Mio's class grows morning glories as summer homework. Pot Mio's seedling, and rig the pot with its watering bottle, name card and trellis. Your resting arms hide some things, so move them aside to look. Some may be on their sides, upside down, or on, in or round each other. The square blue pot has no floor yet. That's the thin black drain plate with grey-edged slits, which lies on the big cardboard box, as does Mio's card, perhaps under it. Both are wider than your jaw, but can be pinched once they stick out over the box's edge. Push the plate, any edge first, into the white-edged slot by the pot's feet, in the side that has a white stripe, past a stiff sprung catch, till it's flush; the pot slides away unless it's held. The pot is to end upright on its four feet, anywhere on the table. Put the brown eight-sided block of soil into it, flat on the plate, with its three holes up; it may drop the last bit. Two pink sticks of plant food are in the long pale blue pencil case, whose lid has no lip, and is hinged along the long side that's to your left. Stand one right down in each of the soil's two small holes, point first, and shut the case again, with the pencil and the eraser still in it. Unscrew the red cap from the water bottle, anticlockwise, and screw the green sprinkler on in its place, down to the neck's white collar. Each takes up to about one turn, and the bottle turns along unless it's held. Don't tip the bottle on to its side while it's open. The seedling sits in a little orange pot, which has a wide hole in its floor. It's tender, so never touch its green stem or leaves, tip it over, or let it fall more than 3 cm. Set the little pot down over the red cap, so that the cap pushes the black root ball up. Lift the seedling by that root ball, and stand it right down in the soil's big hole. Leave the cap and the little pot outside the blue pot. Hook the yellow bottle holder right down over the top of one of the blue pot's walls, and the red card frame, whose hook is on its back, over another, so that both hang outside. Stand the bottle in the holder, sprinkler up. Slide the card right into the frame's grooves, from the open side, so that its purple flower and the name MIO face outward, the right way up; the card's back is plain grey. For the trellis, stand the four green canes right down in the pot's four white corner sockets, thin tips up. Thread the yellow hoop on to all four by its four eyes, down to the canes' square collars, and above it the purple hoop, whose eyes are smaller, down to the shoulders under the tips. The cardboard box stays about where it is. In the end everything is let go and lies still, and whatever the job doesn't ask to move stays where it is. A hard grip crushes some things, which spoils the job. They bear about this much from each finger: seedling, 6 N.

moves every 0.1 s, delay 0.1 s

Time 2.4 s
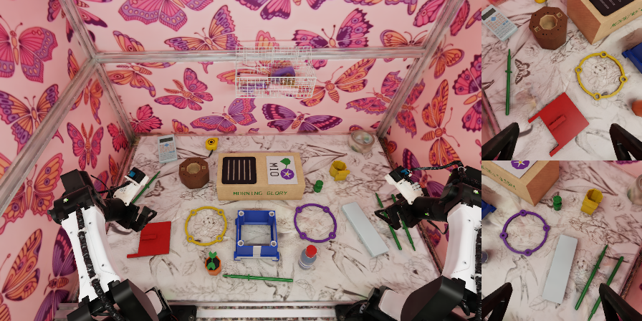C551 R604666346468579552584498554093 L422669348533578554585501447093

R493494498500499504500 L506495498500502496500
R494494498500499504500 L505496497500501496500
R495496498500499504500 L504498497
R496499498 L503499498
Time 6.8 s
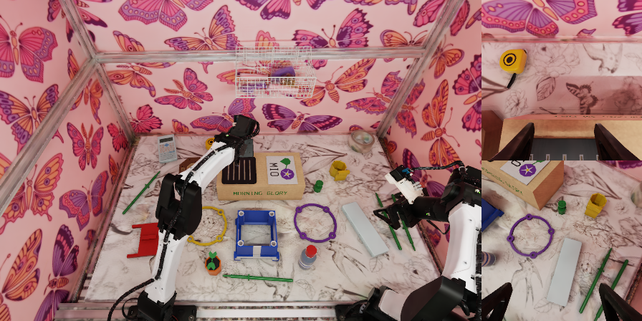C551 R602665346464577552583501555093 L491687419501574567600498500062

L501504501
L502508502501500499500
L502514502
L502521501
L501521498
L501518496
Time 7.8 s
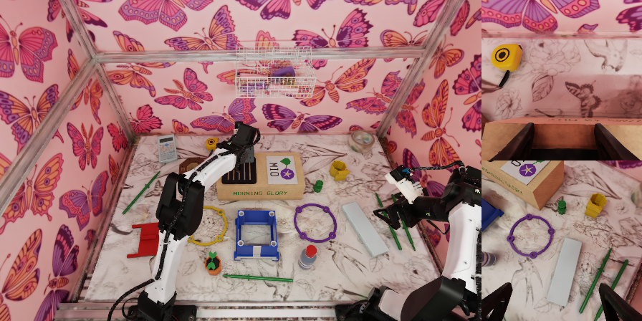C551 R602665346464577552583501555093 L492694419501571570600498501062

L498503474496501500500
L498504470495501501500
L498504467495501501500
L498504466495501501500
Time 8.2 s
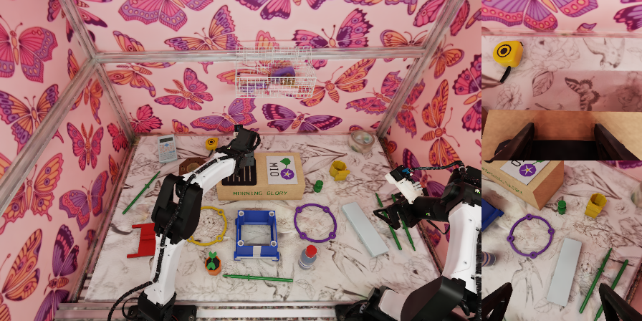C551 R602665346464577552583501555093 L492694415501570571600497501062

L497505469494501500500
L497506472494501500500
L496506479494501500500
L497506482494501501500
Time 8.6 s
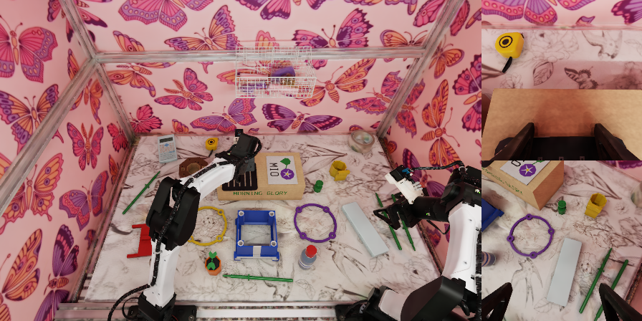C551 R602665346464577552583501555093 L492694409501570571600497501062

L497506485494501501500
L497506485494501501500
L497506485494501501500
L497506485494501501500
L497506486494501501500
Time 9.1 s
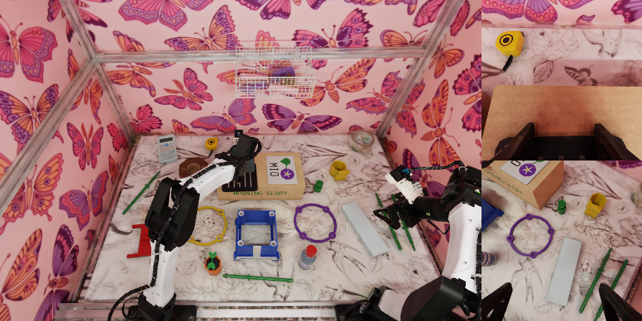C551 R602665346464577552583501555093 L492694408501571571600497501062

L498506490495501501500
L498506493496501501500
L499506495497501501500
L499506497
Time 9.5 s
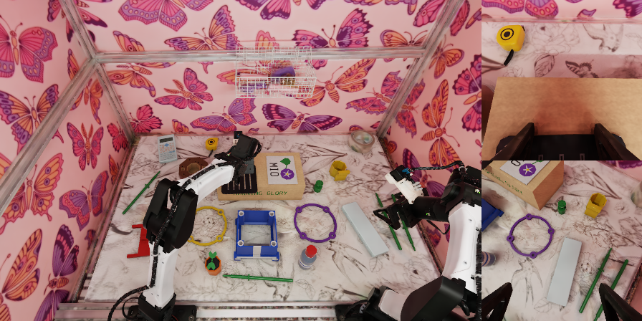C551 R602665346464577552583501555093 L492694406501573569600497501062

L499505498
L500505498
L499505499
L499505499
L499505499
L499504499
L499504499
L499504499
L499504499
L499504499
L499504499
L497500498498500501500
L495495497496500502500
L496493499497500501500
L498492502499500501500
L499492504
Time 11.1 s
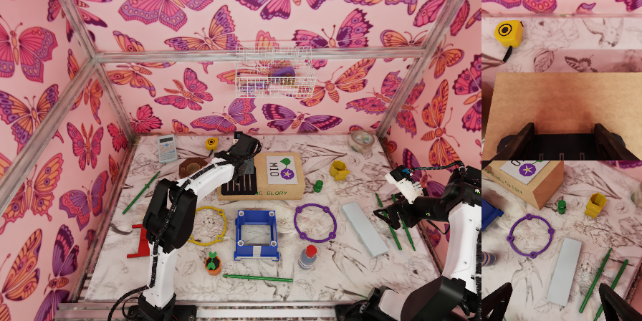C551 R602665346464577552583501555093 L492694405502575566600498500062

L499492506
L499492506503499500500
L499492506503499500500
L499492506503499500500
L499492506503499500500
L499492506503499500500
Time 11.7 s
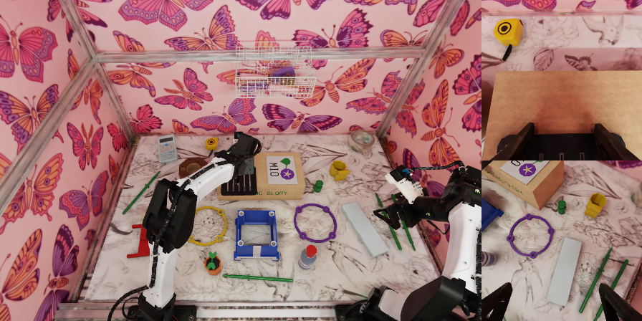C551 R602665346464577552583501555093 L492694404502576565600498499062

L499492506503499500500
L500492507504499499500
L500493506504499499500
L500493507504499499500
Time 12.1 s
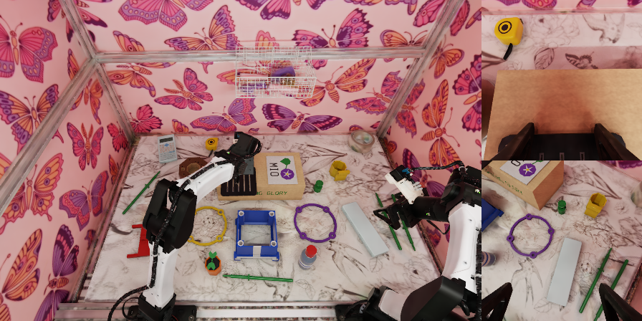C551 R602665346464577552583501555093 L491693404502576565600499499062

L500493506504499499500
L500494506504499499500
L500494506503499499500
L500494506503499499500
L500494506503499499500
L501494505503499499500
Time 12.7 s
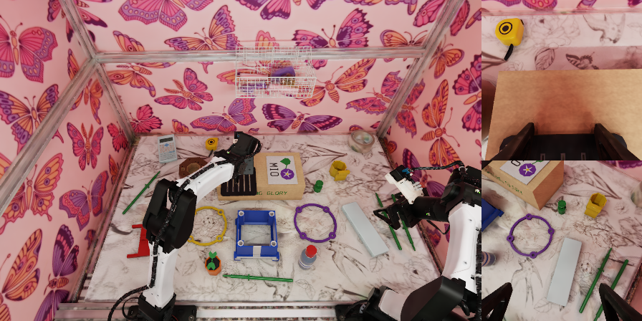C551 R602665346464577552583501555093 L491693404501576565600499499062

L502495505503499499500
L502496503
L502497502
L502498501
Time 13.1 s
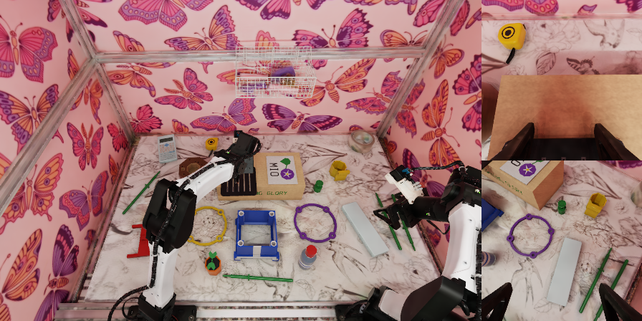C551 R602665346464577552583501555093 L491692405501575567600499500062

L502498500
hold
hold
hold
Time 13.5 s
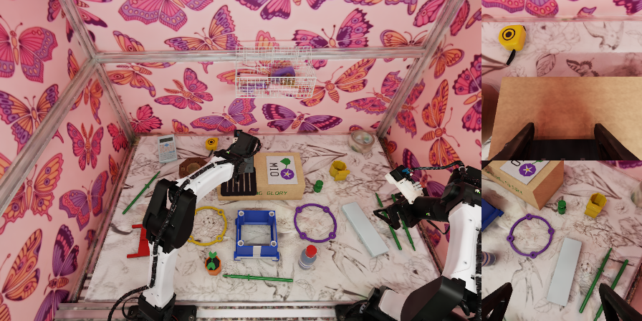C551 R602665346464577552583501555093 L491692406501574567600499500062

hold
L500491496501498497492
L500481493502497494492
L499465488510491483495
L498450483519486472500
